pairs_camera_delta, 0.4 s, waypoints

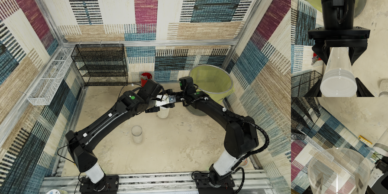R 68 18 801, -92 14 37, 15 99 -2, 53. L 51 19 732, 34 -3 94, 12 99 -1, 55. Camera 885, -1 -63 -78

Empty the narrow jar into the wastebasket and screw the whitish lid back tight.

R: position x=-3 y=+6 z=-6 rotation rx=-1.2 ry=-1.1 rz=-0.8 grip=+39 | L: position x=+2 y=+3 z=+1 rotation rx=+0.7 ry=-0.4 rz=+3.4 grip=-40
